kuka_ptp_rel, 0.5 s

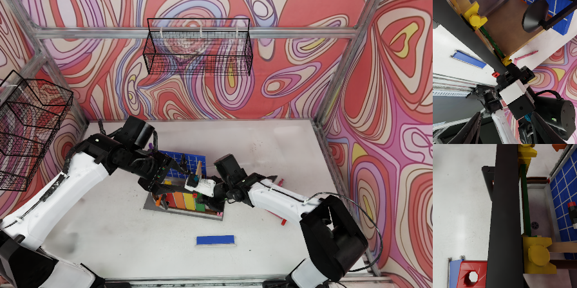R joints 37 90 55 -19 -29 -35, 262 -6 118, 12 71 -69, 99 -16 1, 11. L joints -30 87 89 -67 31 -85, 250 54 259, 5 -63 -77, 74 -50 46, 54. Camera -120 -59 872, 64 -1 -77, -1 -100 0

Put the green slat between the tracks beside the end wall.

R: PTP_REL {A1 -0.16, A2 0.04, A3 0.02, A4 -0.05, A5 -0.10, A6 -0.12}
R: GRIP(9.1)
L: GRIP(53.9)
